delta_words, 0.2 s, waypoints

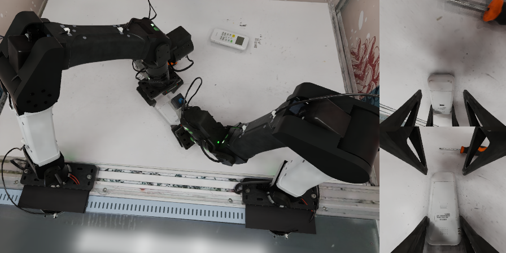R -28 686 304, -50 65 58, 77 1 64, 56. L -84 659 377, -1 100 -1, 78 1 63, 73. Camera 700, 0 92 39, 100 0 0

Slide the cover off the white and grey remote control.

R right 6 down 6 near 1 tipnear 1 cw 1 tipright 2 close 16 L up 1 away 1 tipaway 0 open 1
